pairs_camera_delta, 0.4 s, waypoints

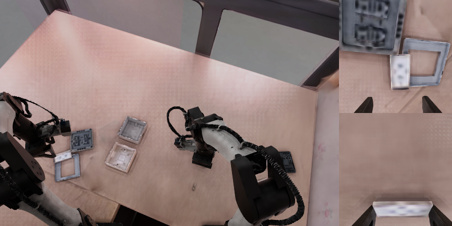R 139 168 844, 18 52 83, 35 -82 44, 63. L -415 125 793, 22 57 79, 35 71 -61, 57. Camera 839, 2 -46 -89

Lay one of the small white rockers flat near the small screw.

R: position x=+1 y=-1 z=+0 rotation rx=+0.1 ry=+0.1 rz=-0.1 grip=-15 | L: position x=+2 y=+0 z=-5 rotation rx=-0.1 ry=+0.1 rz=+0.3 grip=+1
